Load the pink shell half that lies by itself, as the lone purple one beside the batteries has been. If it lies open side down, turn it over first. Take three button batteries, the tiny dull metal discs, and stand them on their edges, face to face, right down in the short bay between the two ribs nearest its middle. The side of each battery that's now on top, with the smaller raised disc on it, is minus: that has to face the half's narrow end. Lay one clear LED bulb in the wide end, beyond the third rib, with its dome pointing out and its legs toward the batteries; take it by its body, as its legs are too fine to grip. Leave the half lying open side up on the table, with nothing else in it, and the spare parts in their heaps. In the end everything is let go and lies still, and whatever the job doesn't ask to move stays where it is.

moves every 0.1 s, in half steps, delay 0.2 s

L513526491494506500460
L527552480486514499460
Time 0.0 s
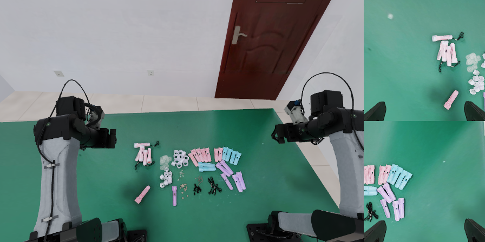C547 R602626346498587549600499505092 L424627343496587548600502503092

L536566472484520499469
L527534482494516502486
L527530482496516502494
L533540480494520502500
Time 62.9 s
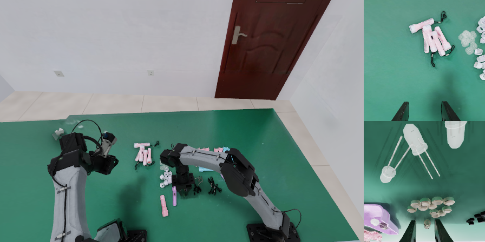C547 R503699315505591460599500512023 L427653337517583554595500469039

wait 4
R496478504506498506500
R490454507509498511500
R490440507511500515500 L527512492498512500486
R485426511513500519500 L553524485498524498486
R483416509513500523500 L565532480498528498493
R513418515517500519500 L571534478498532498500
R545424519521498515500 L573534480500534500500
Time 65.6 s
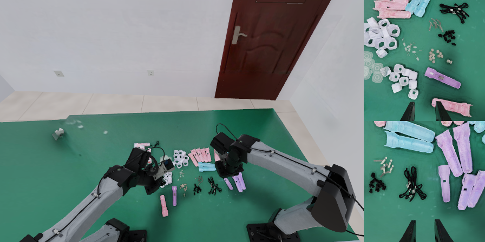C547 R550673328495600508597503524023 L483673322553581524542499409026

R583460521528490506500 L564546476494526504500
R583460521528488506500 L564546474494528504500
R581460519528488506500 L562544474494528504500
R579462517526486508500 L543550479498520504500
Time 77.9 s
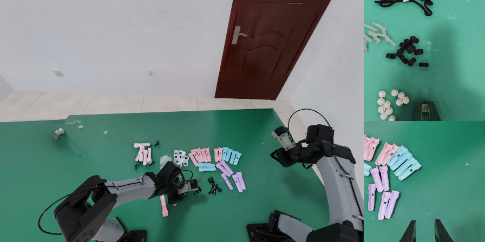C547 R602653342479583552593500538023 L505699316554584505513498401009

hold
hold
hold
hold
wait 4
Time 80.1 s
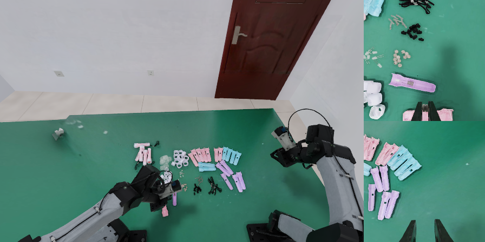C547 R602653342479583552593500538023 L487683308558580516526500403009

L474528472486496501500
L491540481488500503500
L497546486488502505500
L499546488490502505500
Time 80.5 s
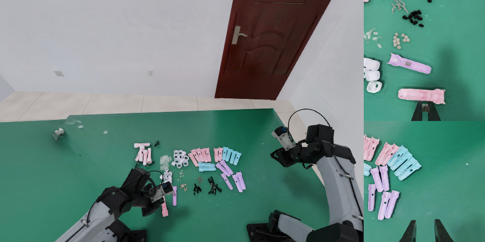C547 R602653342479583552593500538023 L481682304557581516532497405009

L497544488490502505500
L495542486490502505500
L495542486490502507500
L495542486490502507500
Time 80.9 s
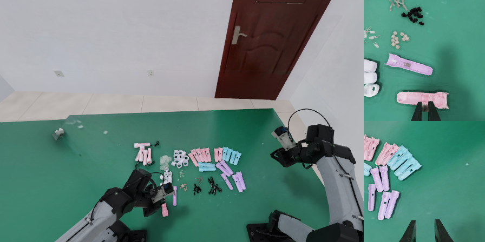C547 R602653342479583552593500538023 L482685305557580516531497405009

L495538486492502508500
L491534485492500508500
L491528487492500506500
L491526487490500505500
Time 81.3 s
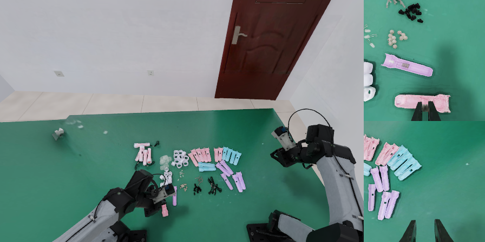C547 R602653342479583552593500538023 L482688305557581515530497405009

L491524487490500505500
L491524487490500505500
L493522488492500506500
L493522488492500504500
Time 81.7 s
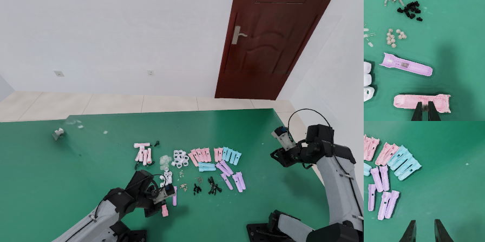C547 R602653342479583552593500538023 L482688305556581515530497405009

L493522488490498503500
L491522487490498505500
L491522487490498505500
L491522487490498503500
L491522487492498504500
L493522486490500505500
L493524486490500505500
L491524487490498505500
L491522487492498504500
L491522487490498503500
L491524487490498505500
L493524488490498505500
L493522488490498505500
L491522487490498503500
L493520490492498504500
L493522488490498503500
L493522488490498505500
L493522488490498505500
L493530490492500506500
L492536492492502506500
L491542489492502508500
L489544487492502508500
L491544487492502508500
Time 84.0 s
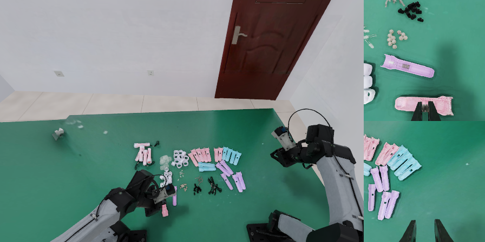C547 R602653342479583552593500538023 L483689306556581515529498404009

L489544487491502509500
L489540487491502509500
L489534485492502508500
L489530485492502506500
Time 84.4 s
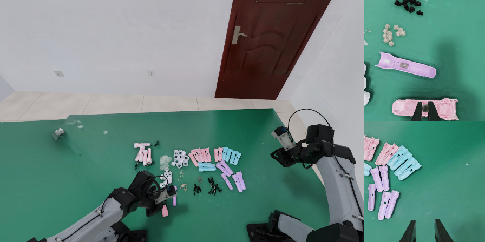C547 R602653342479583552593500538023 L483693306555582514528498404009

L489526483492502506500
L489526483492500506500
L489524483490500505500
L489524485490500505500
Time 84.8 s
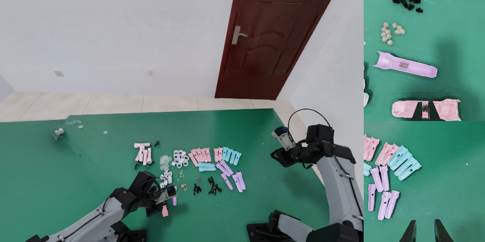C547 R602653342479583552593500538023 L483694306555583514527499404009

L489524485490500505500
L491522483492500506500
L491520483492500504500
L491520485492498504500
L491520485492498504500
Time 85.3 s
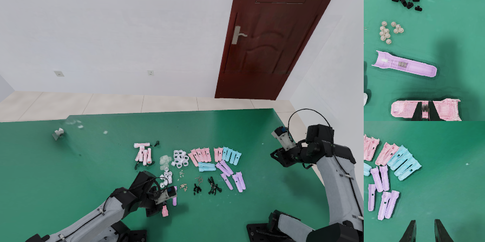C547 R602653342479583552593500538023 L483695306554583513526498404009

L491522485490498505500
L491522485490498505500
L491522485492498504500
L491520485492498504500
L491520485490498505500
L491520485490498505500
L491520485490498503500
L491520485490498503500
L491520485490498505500
L491520485490498505500
L491520485490498503500
L491520485490498503500
L491520485490498503500
L491520485490498503500
L491520485490498505500
L493518486492500504500
L495514490494500502500
L495512490494498502500
L496508492
L496508492
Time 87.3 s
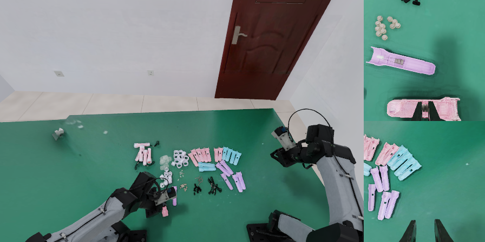C547 R602653342479583552593500538023 L482696305553584512526497404009

L496508494
L496506494
L496504496498498502500
L496504496
L496504496
L496504498
L496504498
L496504498
L496504498
L496504498
L496504498
L496504496
L496504496
L496504496
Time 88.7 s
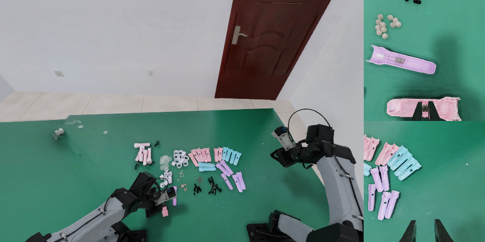C547 R602653342479583552593500538023 L482696305553584512527497404009

L496504496
L498504496
L498504496
L498504496
L498504496
L498504496
L498502496
L498502496
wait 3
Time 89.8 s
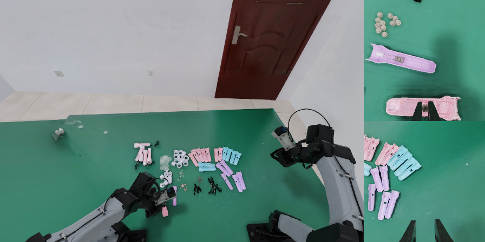C547 R602653342479583552593500538023 L482696305552584512528497404009

L500502496
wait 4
L500504500
L500508502
L500506502
L502502504
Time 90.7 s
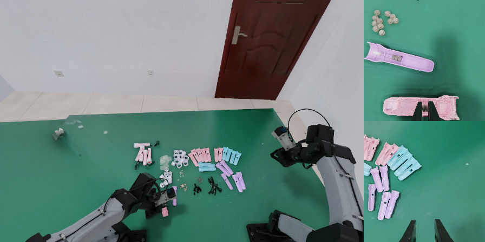C547 R602653342479583552593500538023 L481697304552585512528496404009

L502502504
L502502504
L502502504
L502502504
L502502504
hold
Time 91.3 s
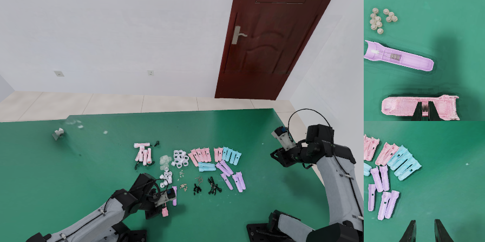C547 R602653342479583552593500538023 L481697304552585512528496404009

hold
hold
hold
L500500500500500500512
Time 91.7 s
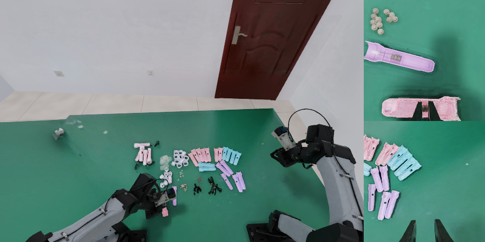C547 R602653342479583552593500538023 L481698304552585512528496404009

L500500500500500500512
L500500500500500500507
hold
hold
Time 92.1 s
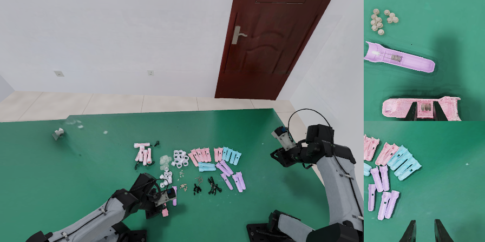C547 R602653342479583552593500538023 L482698304552584512528496404020

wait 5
L506480506510500495500
L511460515519500487500
L513442521527500482500
L513440519529500480500
L514458529517488487494
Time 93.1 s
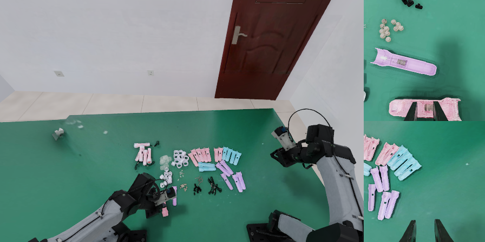C547 R602653342479583552593500538023 L482694306556581517528501404020

L516478539504476494494
L515492547494464502500
L517490553490458501500
L520478563494452500500
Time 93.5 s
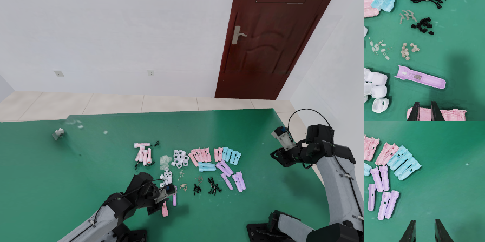C547 R602653342479583552593500538023 L485689310560575528533509406015

L522468569496450498500
L522468571496450498500
L522468573496450498500
L522470571494450498500
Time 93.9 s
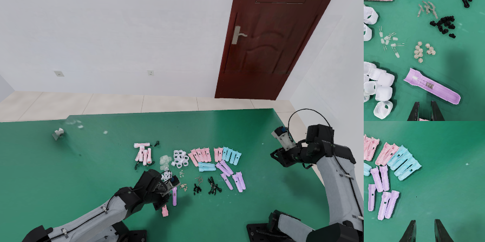C547 R602653342479583552593500538023 L487691316552579532548504412015

L524470570494450498500
L524468572496452496500
L524468572496452496500
L524470570494452498500
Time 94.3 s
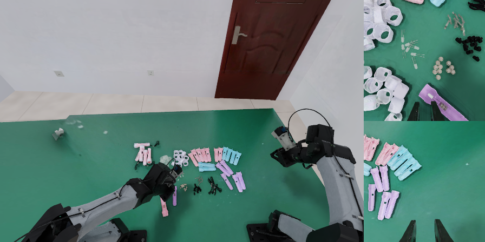C547 R602653342479583552593500538023 L490690325541583538569500427015

L524472566494452498500
L517476549498464498500
L512490531502478498500
L509502515504490500500
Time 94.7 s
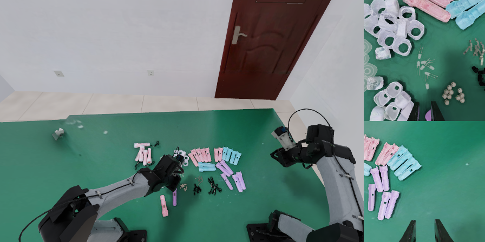C547 R602653342479583552593500538023 L493689334532585542582497444015

L511506511506496500500
L509508509506498500500
L504514502504498502500
L500522498502498506500
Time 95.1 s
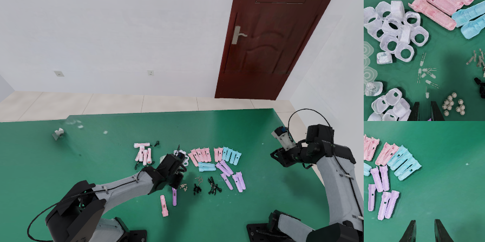C547 R602653342479583552593500538023 L495690336530585544585497448015

L500522498502498506500
L500520500504498504500
L498514500
L496510500
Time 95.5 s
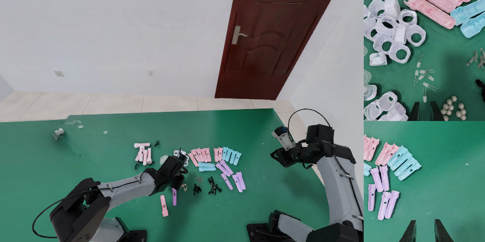C547 R602653342479583552593500538023 L496692336530584545585498447015

L496504502
L496502504
L498502504
L498502502
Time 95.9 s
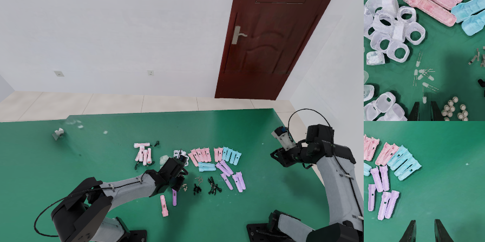C547 R602653342479583552593500538023 L496694336530584545585498447015

L498502504
L498502504
L498502504
L498502504
L498500502
L498500502
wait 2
L500506502
L500512500502496502500
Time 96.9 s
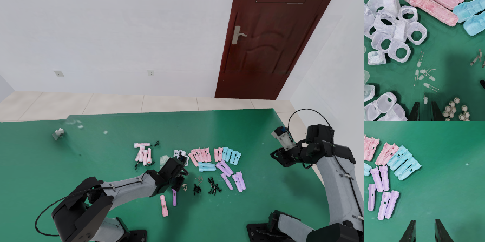C547 R602653342479583552593500538023 L496694336529584546585499447015

L500518500
L498520498
L496518500500494502500
L498514500
